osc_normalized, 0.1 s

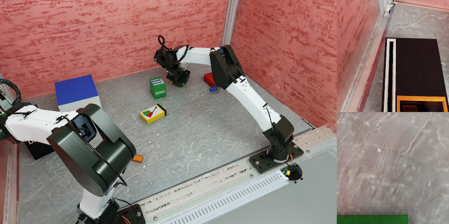R 555 -205 22, 38 -49 -78, -79 -62 0, 18. L 333 479 224, 84 17 -52, 20 -98 0, 40. Camera -322 261 701, 68 -30 -67, -41 -91 -1

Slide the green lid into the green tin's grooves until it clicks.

[-0.009, -0.004, 0.011, -0.005, 0.013, 0.000, 0.75, 0.000, 0.000, 0.000, 0.000, 0.000, 0.000, 0.14]
